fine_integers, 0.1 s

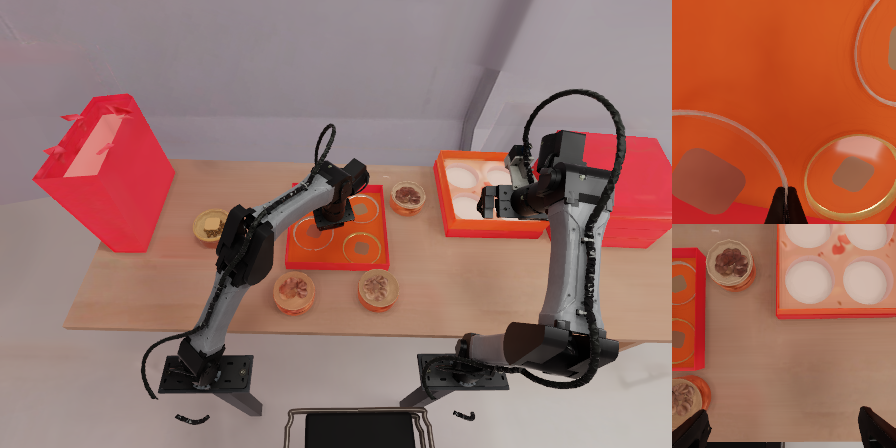R 274 -356 307, 49 0 -87, -2 -100 -1, 93. L 370 9 90, 18 1 -98, 25 -97 3, 3. Camera -177 27 909, 56 -3 -83, -1 -100 3
27410,-35605,30670,-30324,357,-7849,9307,36996,850,8993,30945,3949,2847,316

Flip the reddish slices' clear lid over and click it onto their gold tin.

27607,-32052,29415,-28458,855,-7149,9320,36473,887,13423,28776,3950,2168,0
